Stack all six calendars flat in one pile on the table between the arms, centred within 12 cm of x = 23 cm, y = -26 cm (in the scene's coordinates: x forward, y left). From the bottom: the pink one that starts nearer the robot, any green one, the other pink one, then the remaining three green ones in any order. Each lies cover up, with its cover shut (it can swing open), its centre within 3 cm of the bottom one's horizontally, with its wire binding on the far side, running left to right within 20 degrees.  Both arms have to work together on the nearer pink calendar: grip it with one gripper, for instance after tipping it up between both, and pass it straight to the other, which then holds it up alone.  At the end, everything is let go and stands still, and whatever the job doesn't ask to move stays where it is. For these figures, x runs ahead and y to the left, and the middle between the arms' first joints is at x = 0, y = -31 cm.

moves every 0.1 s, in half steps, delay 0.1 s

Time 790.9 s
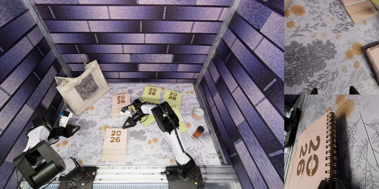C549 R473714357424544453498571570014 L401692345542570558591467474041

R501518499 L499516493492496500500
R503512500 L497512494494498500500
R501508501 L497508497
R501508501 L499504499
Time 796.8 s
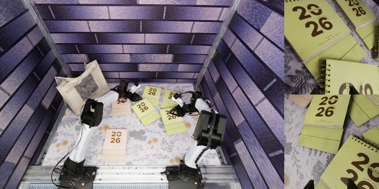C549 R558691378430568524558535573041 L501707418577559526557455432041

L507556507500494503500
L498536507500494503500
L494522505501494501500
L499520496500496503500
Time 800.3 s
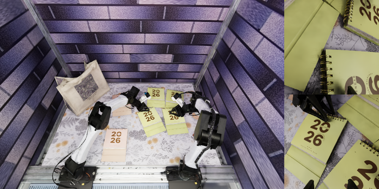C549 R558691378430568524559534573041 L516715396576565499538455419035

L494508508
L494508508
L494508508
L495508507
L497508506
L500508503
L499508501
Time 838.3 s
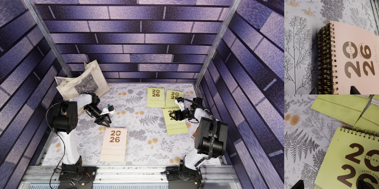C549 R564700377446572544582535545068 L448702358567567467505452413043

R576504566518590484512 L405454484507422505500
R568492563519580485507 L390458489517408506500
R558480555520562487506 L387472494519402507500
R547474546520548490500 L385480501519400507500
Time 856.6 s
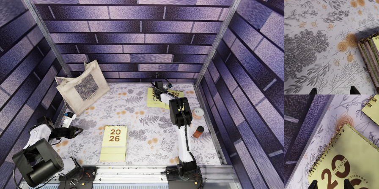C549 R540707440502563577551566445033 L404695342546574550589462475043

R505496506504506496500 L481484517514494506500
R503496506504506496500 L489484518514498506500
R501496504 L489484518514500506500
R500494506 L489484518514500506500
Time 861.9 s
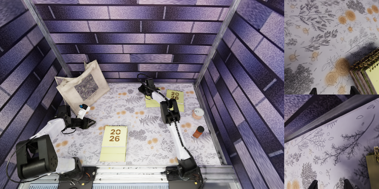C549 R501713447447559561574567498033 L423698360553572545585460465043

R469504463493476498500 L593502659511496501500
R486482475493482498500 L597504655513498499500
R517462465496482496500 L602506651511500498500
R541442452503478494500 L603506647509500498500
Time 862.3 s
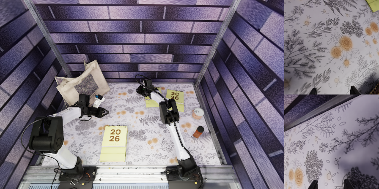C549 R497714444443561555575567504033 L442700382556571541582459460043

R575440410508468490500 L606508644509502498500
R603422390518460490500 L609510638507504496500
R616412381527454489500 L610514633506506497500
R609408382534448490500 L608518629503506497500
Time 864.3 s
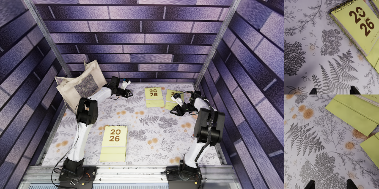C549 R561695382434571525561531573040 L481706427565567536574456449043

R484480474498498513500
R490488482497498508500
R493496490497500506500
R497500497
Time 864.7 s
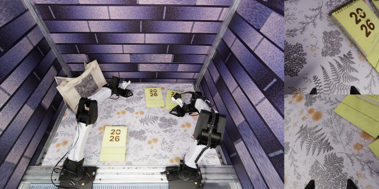C549 R559692379431568524559534573040 L481706427565567536574456449043

hold
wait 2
L489490494
L479480489
L475474485
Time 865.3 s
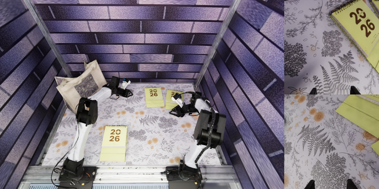C549 R558692378430567523558535573040 L481706427565567536574456449043

L473466482
L477454486
L483446491507502499500
L492450491506502497500
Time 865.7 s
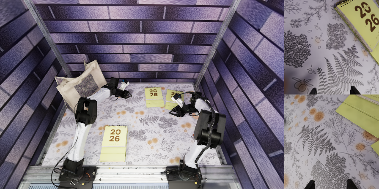C549 R558692378430567523558535573040 L478708426564569535575456451043

L496460490
L495466488
L495466488
L498468491
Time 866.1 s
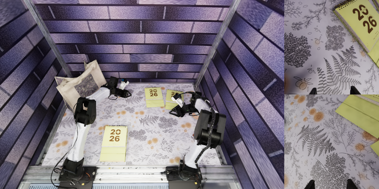C549 R558692378430567523558535573040 L478706425564568536575456451043

L499474496
L499490496
L499504496
L499510496
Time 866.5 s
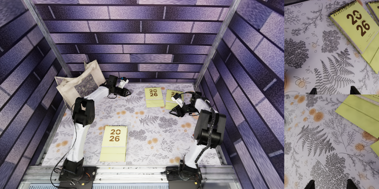C549 R558692379430567523558535573040 L477701425564567537574456449043

L500508497
L501506499
L500506500
L501504501
L501504501
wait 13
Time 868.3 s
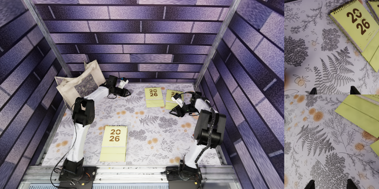C549 R559692378430568523558535573040 L477701425565567536574456449043

L500504500
L500506500
L500506500
L500506500
L500506500
hold
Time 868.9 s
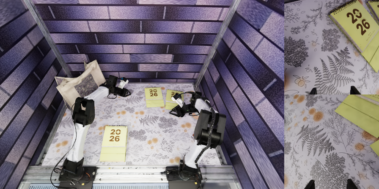C549 R559692378430568523558535573040 L477702425565567536574456449043

hold
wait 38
R496504517501504499506 L488498487
R493506534501510499506 L476498476501498501500
R485514581503524497511 L443494441500494503500
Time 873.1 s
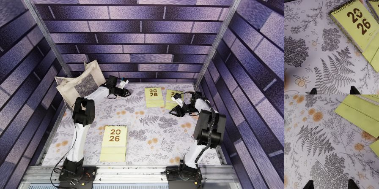C549 R559692379430568524559535573044 L477704424564568536574456450043

R476520622502536496508 L415466418506490503500
R471526661503546494513 L391430407514486504500
R474524686506556492509 L384412414524486503500
R477520699509562492513 L383424409525486504500
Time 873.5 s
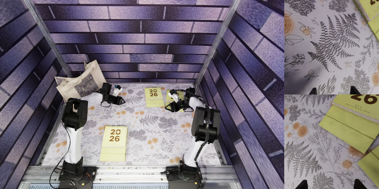C549 R554697394436570532569535563059 L464707407561572534578454458043

R480518702510566491509 L383448401519486507500
R483516702512566492513 L384464392515486508500
R485516697512568492509 L384466392512488508500
R490512674510562493510 L384466390512488508500
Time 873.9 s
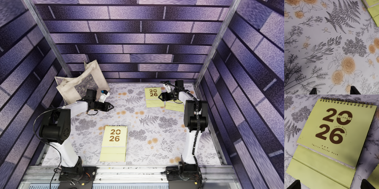C549 R548701422451572549585529543076 L444701389555571543583457464043

R493512650509556495506 L387468384511490509500
R499508606507544496505 L392476371507492507500
R505508574504534496500 L396482365503494506500
R508510539502522496500 L401488361500496506500
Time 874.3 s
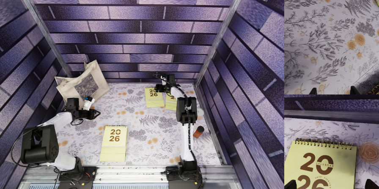C549 R545703443465571561594526523084 L423696372546571553589463472043

R507508523502514496500 L408492357497498503500
R504508513501510499500 L429496368496504501500
R499506511503506497500 L449498379496506498500
R498504513 L482500406497512497500
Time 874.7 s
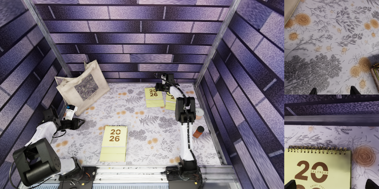C549 R546703446470572563595525517085 L402694355537572558593468482043

R495504513 L502496428499512496500
R495504513 L518494454500514494500
R495500510 L524492470502512493500
R500496508 L522490480503508494500
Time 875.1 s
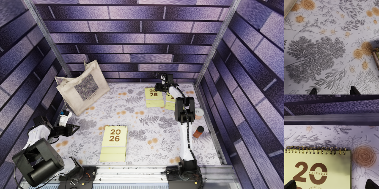C549 R545705446471572563596524516085 L398695346537574557593468480043

R501492507 L522490486503506494500
R503492506 L520490487502504493500
R501494504 L519490488502504493500
R501496501 L516492488500502494500
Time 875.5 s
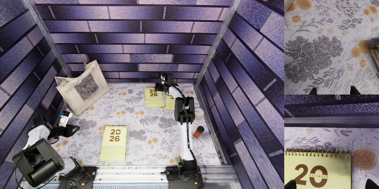C549 R545704447472571564596524516085 L399694345539573556592468478043

L512496492
L507500493
R501504499 L504504496
R501504499 L501504499
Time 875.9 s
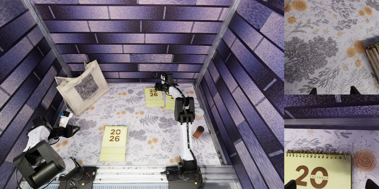C549 R545704447472571565596524516085 L400693344541572556591466477043

hold
R501504499
R501504499
R501504499
hold
R501514504
R499526511
R499542514
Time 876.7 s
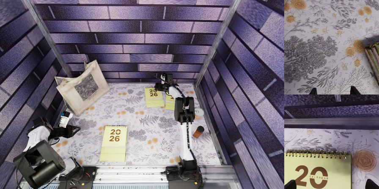C549 R545705447472571565596524516085 L401693344541572556591466477043

R496548514
R498542510
R497534508
R495522507
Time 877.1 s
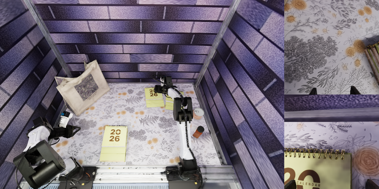C549 R545713449472572563596524516085 L401693344541572556591466477043

R494520503
R480520496
R468520491
R444516486499496501500
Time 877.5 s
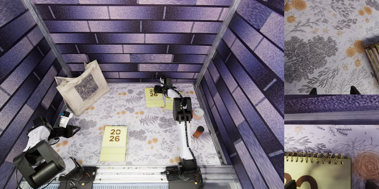C549 R545714450472570565596524516085 L401693344541572556591466477043

R429514481497490500500
R418514478497486500500
R414514473496484501500
R411514470496482501500
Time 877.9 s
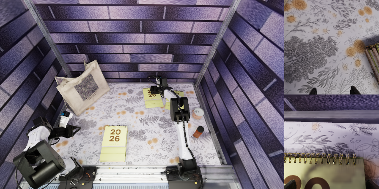C549 R535715449470570565595523520085 L401693344541572556591466477043

R411514467496480501500
R411514464496478501500
R410512463496478501500
R409512459496476501500
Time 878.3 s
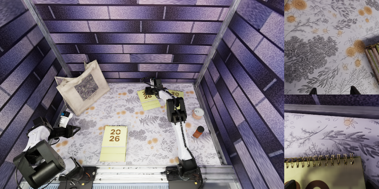C549 R523715446465570562593523527085 L401693344541572556591466477043

R406514456496476501500
R408514452496474501500
R409514450494474500500
R412514448494474500500
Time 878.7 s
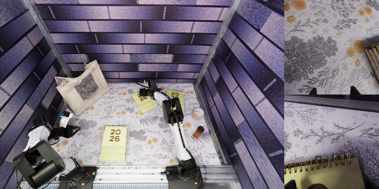C549 R510715442459570559591523536085 L401693344541572556591466477043

R415514445494474500500
R425514447494476500500 L512502513500504500500
R433514447494478500500 L523504528
R440514449494480500500 L552508566500512497500
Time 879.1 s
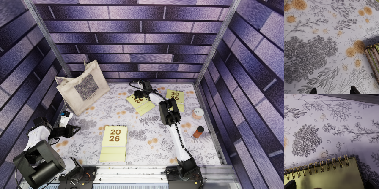C549 R498715437454569555587523544085 L401694345542572556591466476043

R445514448492480500500 L572514597500516497500
R445514445492480500500 L587516626499518496500
R443514443492480500500 L585510647504514499500
R463494453492484500500 L583502660510512499500
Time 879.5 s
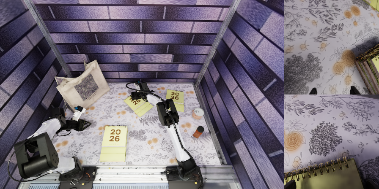C549 R492715435451569554584522549085 L416698358553572545585460465043

R479472462489486499500 L585500663511512498500
R514454455489486499500 L588502663509512498500
R538434444489486499500 L593504659507514496500
R579428418491482502491 L596504653507516496500
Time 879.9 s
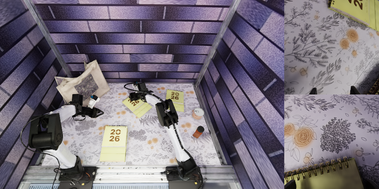C549 R490715431449571549582523552085 L432701382559571538579459455043

R611420405495480507491 L599508648506518495500
R630420399501478510488 L601510641503520494500
R628420403505474512492 L602512634500522494500
R619422403509470513489 L594512609497522494500
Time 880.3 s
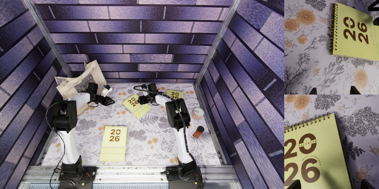C549 R510710416447575540580528553072 L449703409564568534573460444043

R613426395509468513493 L584512586493520493500
R612434385507466510490 L558512550490516495500
R612440379504466510493 L540512526490512495500
R611446375501466510489 L520510498489508497500
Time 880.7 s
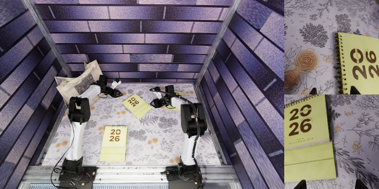C549 R533702403441572537574530560059 L461705426568567529567459438043

R610452368499466511493 L512508489492506497500
R591460374497466511492 L509506489494506497500
R571464379497468511495 L509502495500506497500
R536468400497470511500 L509500498502506496500
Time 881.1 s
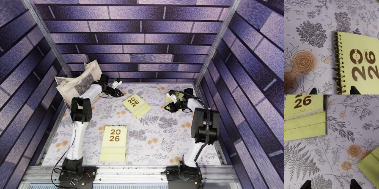C549 R555697390437571532569531565047 L462706426569568526566456439043

R514466420498474513500 L509502498502506496500
R493462444502480511500 L509502498
R485462465504486510500 L507502499
R483464475504490510500
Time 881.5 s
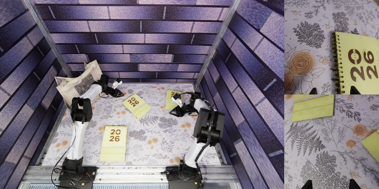C549 R561697381434571525562534570046 L462706426570567525565455438043

R485464481504494510500
R485464484504494510500
R487464485504496510500
R489468488504498507500
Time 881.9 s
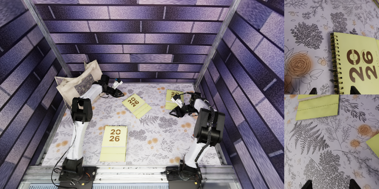C549 R560696380432570523560535572046 L463706426571567524564455437043

R493478493
R496490496
R499502496
R501506499
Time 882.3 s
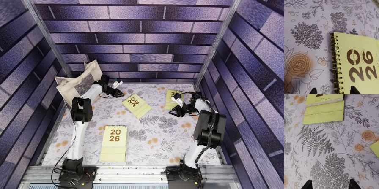C549 R558692379430567524558535573046 L463706426571567524564455437043

R501506499
R501506499
R500506500
R500506500
R500506500
R500506500
R500506500
R500506500
R501506499 L505506490501494501500
R500506497 L509510481500488500500
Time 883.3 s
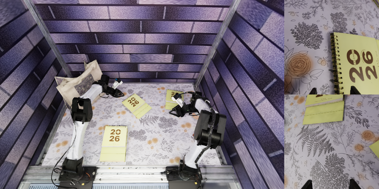C549 R559692379430567524558534574046 L463706426571566524564455437043

R500504497 L514522471499484501500
R500504497 L519506483507480502500
L515488505517484501500
L509500510514488501500
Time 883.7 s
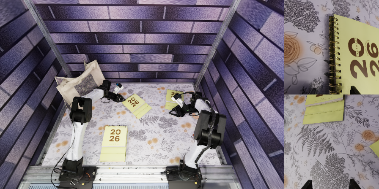C549 R558692379430567524558535573046 L466714419570568524567452443043

L507504507511490503500
L504510496507492505500
L506510486506494503500
L508512482506496500500
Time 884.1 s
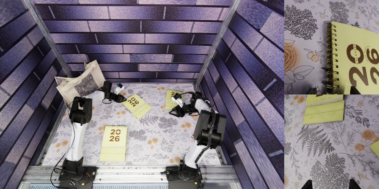C549 R558692378430567524558535573046 L468715420570565530567455441043

L508512479503496497492
L508514476502498496492
L513514472499498499491
L516514467
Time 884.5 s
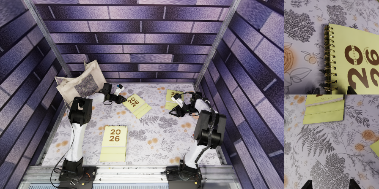C549 R558692378430567524558535573046 L469715420572561534566457438034

L516518467489498499493
L511522468485498498495
L509522471480496496492
L506522471478498493494
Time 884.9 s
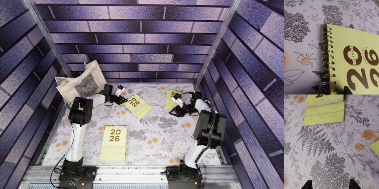C549 R559692378430567524559535573046 L471716418573560534565456439025

L507522469478500490492
L509520471476500489495
L507520475481500491492
L504522478483500494494
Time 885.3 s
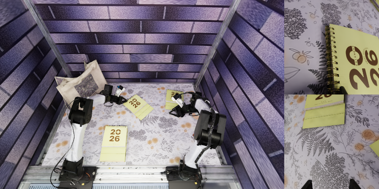C549 R559692378430567524559535573046 L471716417575559532564450442016

L502522479486500496485
L502522479487500498485
L502522479487500498486
L502522479487502498490
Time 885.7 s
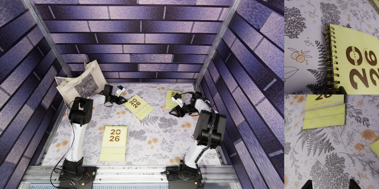C549 R559692378430567524559535573046 L472716417575558531564449442015

L501522480487502498490
L501520480490502498490
L499520484492500500490
L498506486493500501490
